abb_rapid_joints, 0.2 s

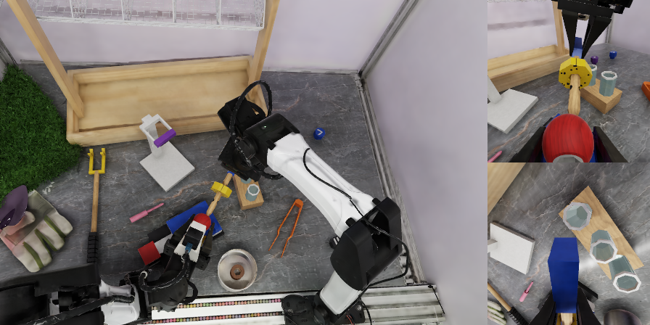R joints 33 105 91 -62 -3 60, 334 -87 138, 18 16 -97, -46 -86 -23, 17. L joints -78 102 21 72 -53 -3, 203 -3 104, 90 -41 -15, -42 -90 -9, 43. Camera 5 -6 865, 42 -13 -90, -6 -99 11
T_ROB_R: MoveAbsJ [32.9,105.1,91.2,-62.3,-2.6,60.3], vmax, fine, tool0;
T_ROB_R: g_MoveTo 17.3;
T_ROB_L: MoveAbsJ [-78.3,102.2,20.6,72.2,-53.1,-2.6], vmax, fine, tool0;
T_ROB_L: g_MoveTo 43.1;

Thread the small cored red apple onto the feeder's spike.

T_ROB_R: MoveAbsJ [34.9,104.8,90.3,-67.8,-12.6,61.5], vmax, fine, tool0;
T_ROB_R: g_MoveTo 0.0;
T_ROB_L: MoveAbsJ [-81.1,99.5,19.1,72.5,-56.4,-3.4], vmax, fine, tool0;
T_ROB_L: g_MoveTo 37.2;
